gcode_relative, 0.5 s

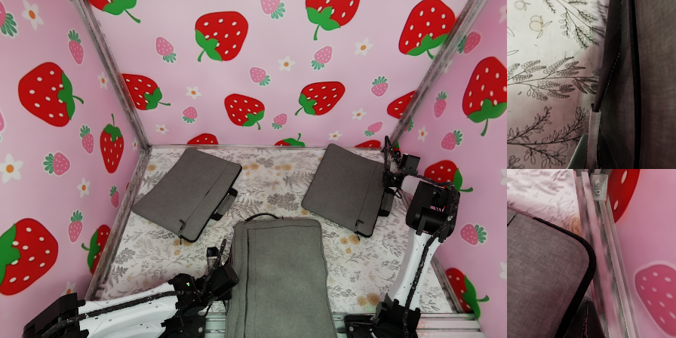R 570 -550 15, 64 -31 -70, -18 -95 26, 0. L 130 164 21, 44 -22 -87, 0 -97 25, 6. Camera -115 84 879, 65 -2 -76, -1 -100 2

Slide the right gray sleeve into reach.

T1 G91 G1 X25.0 Y32.7 Z-1.3 A4.6 B-3.7 C4.1 S0.0
T2 G91 G1 X0.0 Y0.0 Z0.0 A0.0 B0.0 C0.0 S0.0
